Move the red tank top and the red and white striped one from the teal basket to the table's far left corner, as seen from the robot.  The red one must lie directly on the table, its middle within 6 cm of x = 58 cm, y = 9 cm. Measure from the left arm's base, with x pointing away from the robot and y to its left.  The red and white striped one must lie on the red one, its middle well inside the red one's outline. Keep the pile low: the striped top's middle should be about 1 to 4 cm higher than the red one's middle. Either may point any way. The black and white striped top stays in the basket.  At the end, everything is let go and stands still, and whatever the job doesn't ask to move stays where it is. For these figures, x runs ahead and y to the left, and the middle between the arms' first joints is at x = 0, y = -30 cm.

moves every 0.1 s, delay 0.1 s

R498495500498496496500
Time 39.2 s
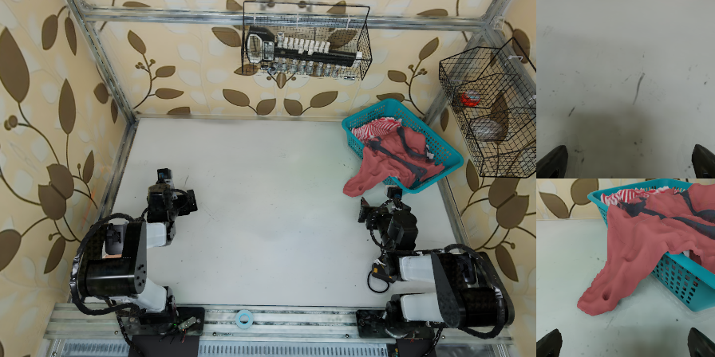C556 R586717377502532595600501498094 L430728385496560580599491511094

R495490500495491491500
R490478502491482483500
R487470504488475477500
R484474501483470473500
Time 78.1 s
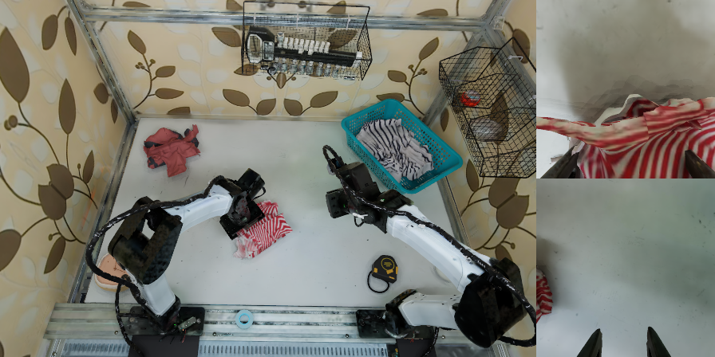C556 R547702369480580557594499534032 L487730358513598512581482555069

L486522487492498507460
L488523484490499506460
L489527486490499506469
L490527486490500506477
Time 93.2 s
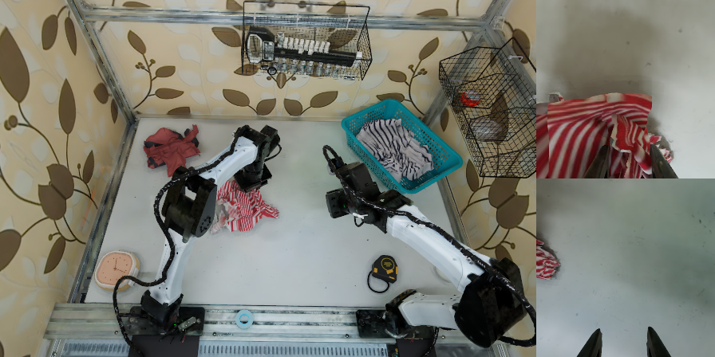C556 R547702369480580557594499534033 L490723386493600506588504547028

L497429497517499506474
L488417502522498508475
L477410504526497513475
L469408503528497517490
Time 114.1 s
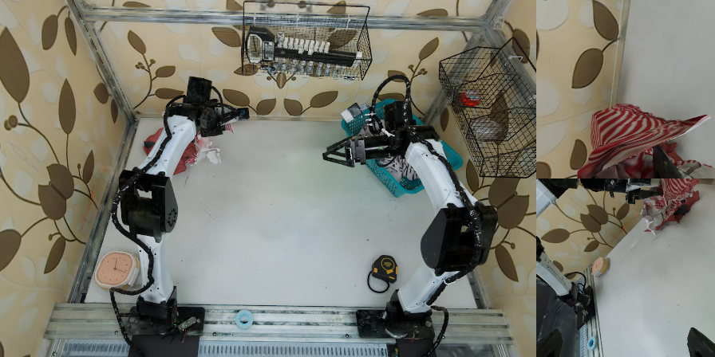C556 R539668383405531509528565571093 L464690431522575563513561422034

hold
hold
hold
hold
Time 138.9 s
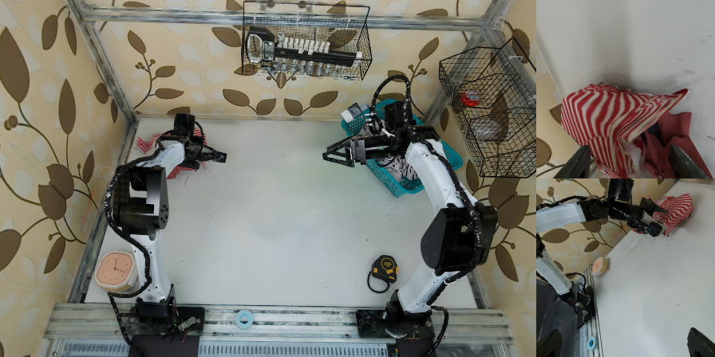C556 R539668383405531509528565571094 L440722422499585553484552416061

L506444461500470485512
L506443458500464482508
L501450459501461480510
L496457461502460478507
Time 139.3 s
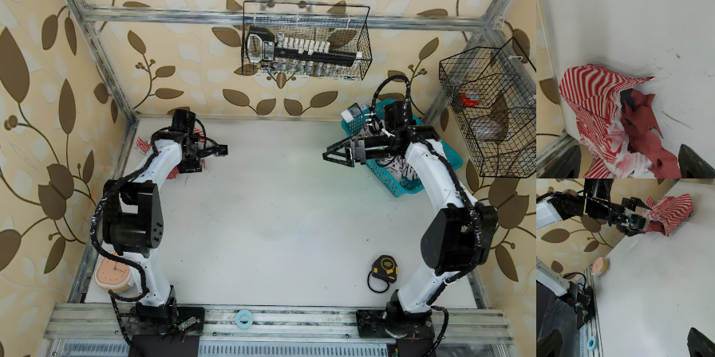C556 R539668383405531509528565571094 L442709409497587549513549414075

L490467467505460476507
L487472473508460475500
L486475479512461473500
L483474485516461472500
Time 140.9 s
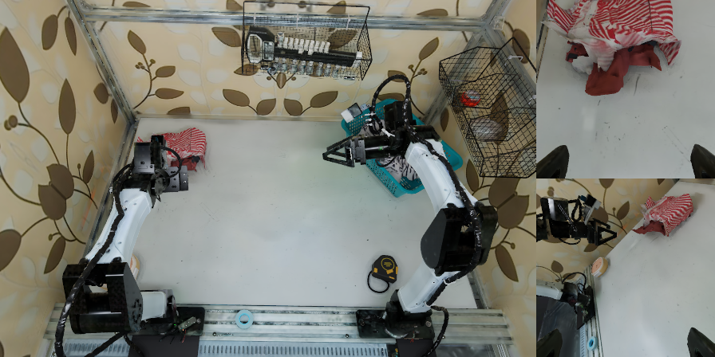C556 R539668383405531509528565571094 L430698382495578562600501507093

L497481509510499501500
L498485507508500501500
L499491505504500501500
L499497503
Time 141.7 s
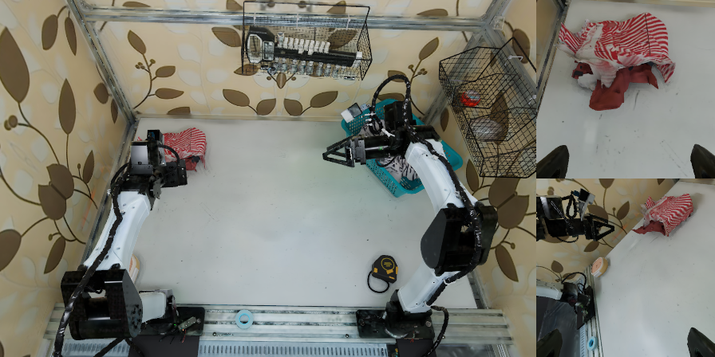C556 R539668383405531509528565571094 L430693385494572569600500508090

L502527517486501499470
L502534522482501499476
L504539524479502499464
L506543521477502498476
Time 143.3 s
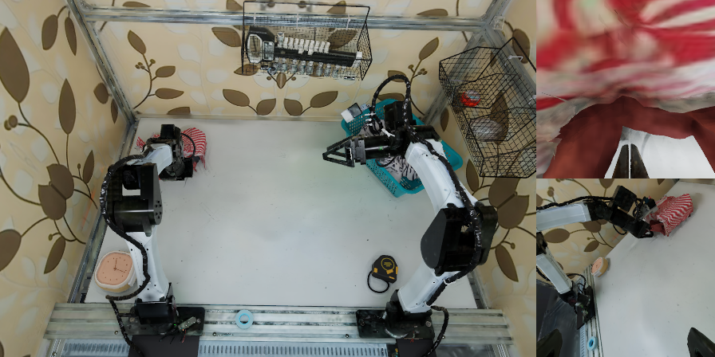C556 R539668383405531509528565571094 L429736408498596530600500507000

L504503522
L503507516496502500500
L504509514496502500500
L504509515496502500500
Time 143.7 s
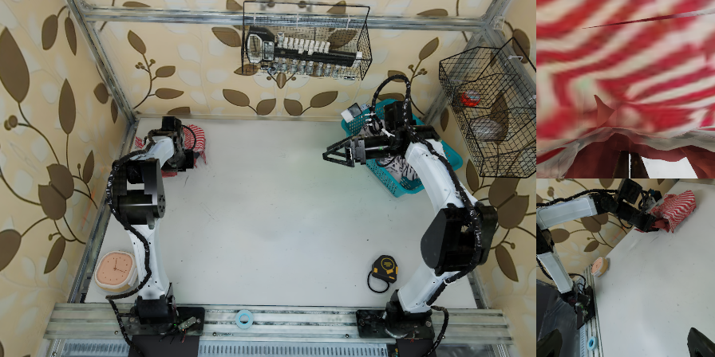C556 R539668383405531509528565571094 L429736417498595532600500506000

L504508517496502500500
L503508518496502501500
L503508518496502501500
L503509516496502500500
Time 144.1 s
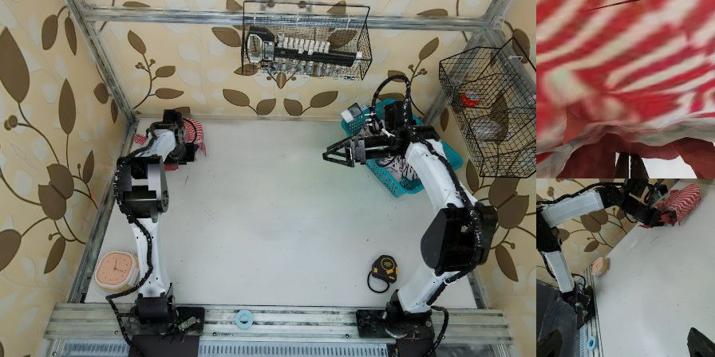C556 R539668383405531509528565571094 L429736424498595532600500506000

L504509508496502500500
L505510500495502500500
L507507490495502500500
L509503486495502500500
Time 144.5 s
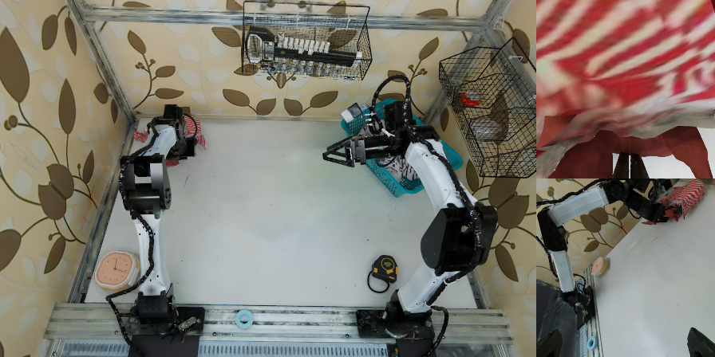C556 R539668383405531509528565571094 L429736428498595532600500506000

L512496477496502500500
L516487469496502500500
L517464468502502501500
L516444473509501501500
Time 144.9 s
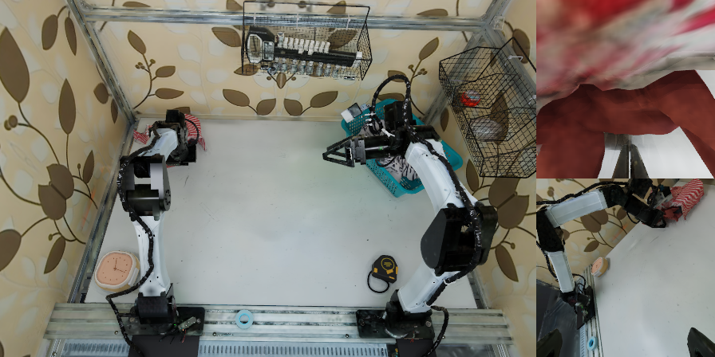C556 R539668383405531509528565571094 L431737422499596528600500505000

L513435474513500501500
L510435475515500501500
L506442471516499502523
L503450465515499502523
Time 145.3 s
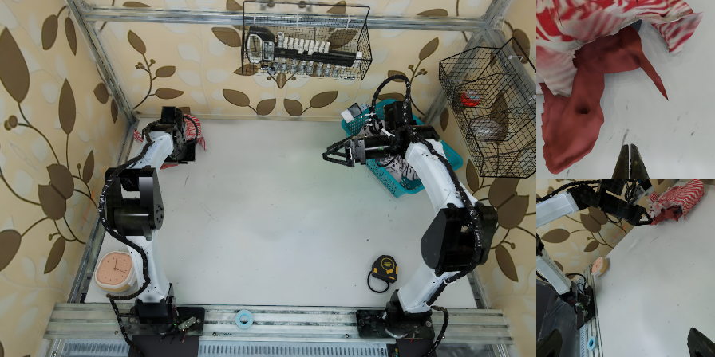C556 R539668383405531509528565571094 L434718413499591541600499504003

L500454458517498502540
L497454457519498502537
L495453456521497502540
L493452457522497503540
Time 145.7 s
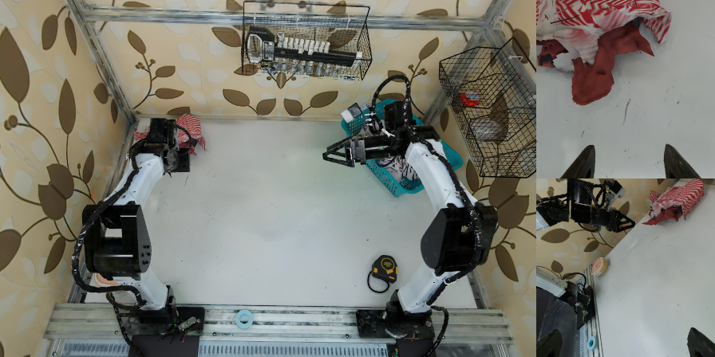C556 R539668383405531509528565571094 L434703398497583556600500505058

L495466474515498502528
L496482489508498502512
L497497502
L498506501
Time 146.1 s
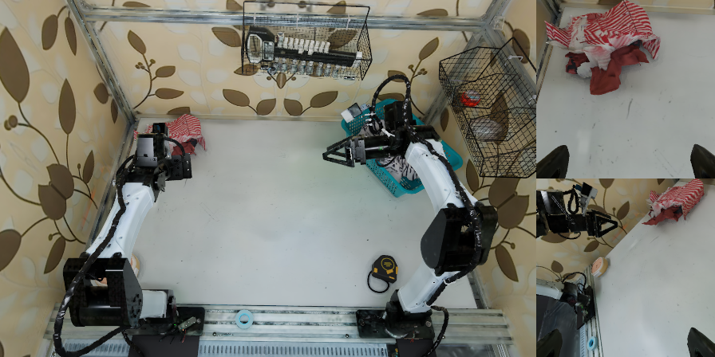C556 R539668383405531509528565571094 L433691390496571570600500506092

L498507500
L499507500
L499506500
L500505500
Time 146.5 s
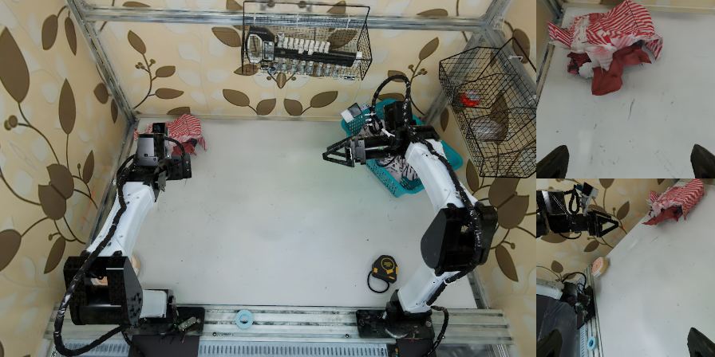C556 R539668383405531509528565571094 L432692390495572569600501507093

L500503499
L501502499
hold
hold
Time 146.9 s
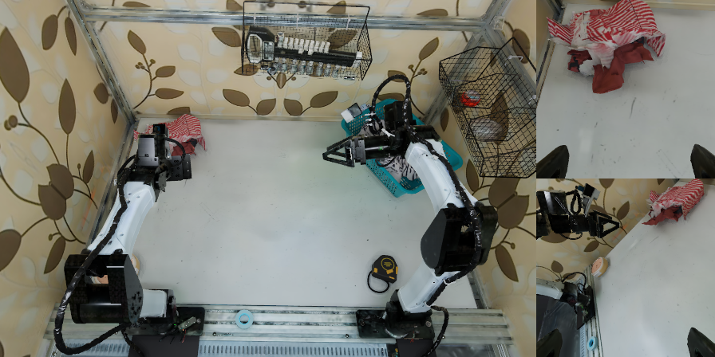C556 R539668383405531509528565571094 L432693390494573569600501508093

hold
hold
hold
hold
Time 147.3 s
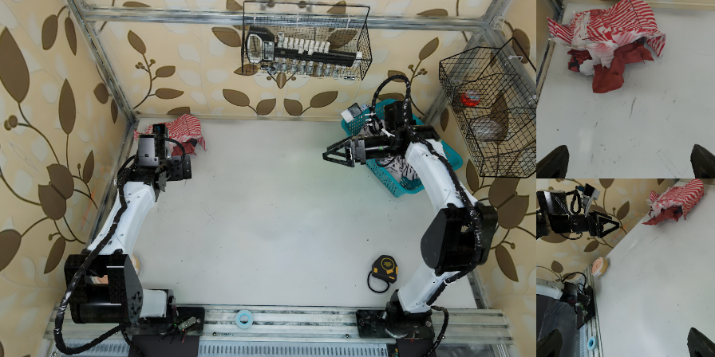C556 R539668383405531509528565571094 L432693390494573569600501508093

hold
hold
hold
hold
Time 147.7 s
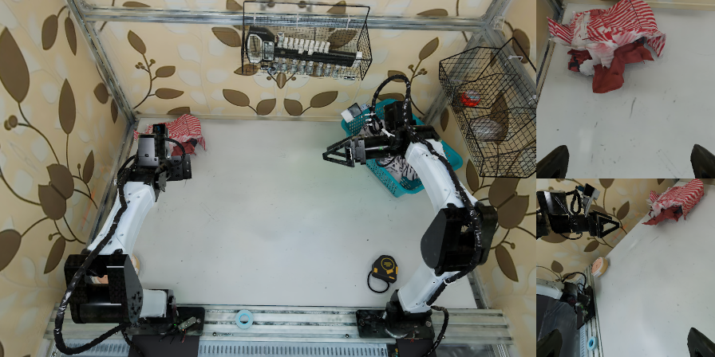C556 R539668383405531509528565571094 L432693390494573569600501508093

hold
hold
hold
hold
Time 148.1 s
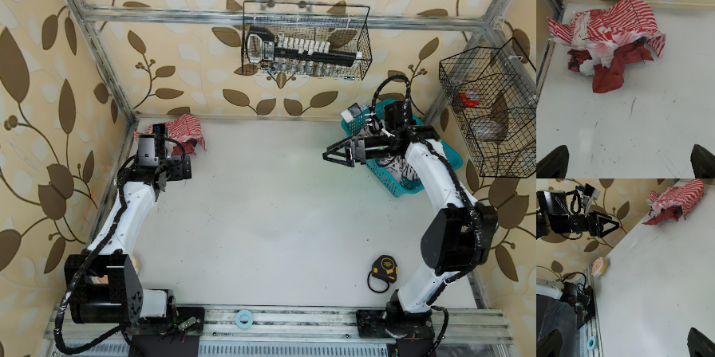C556 R539668383405531509528565571094 L432693390494573569600501508093

done
